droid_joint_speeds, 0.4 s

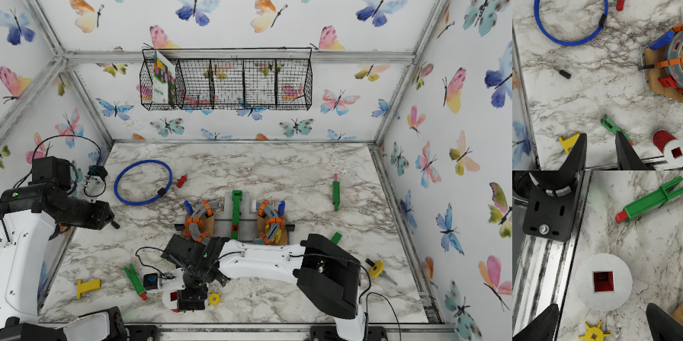R joints 71 110 80 -34 -14 -27, 102 136 95, -10 48 -87, 98 20 0, 87. L joints 14 68 72 -72 10 21, 249 336 234, 41 -7 -91, -17 -99 0, 29. Camera -122 -60 883, 63 0 -78, 0 -100 0

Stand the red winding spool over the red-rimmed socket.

[0.01, 0.06, 0.02, 0.05, 0.00, 0.04, 0.07, 0.00, 0.00, 0.00, 0.00, 0.00, 0.00, 0.69]
